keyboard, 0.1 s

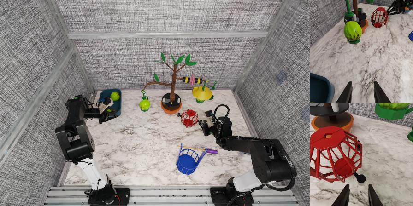R 297 811 510, -34 51 79, 91 -2 41, 30. L -237 699 507, 81 49 32, 37 1 -93, 32. Camera 887, -1 77 64, 100 1 0

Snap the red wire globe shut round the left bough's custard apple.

R> a1 f1 w1 L> x1
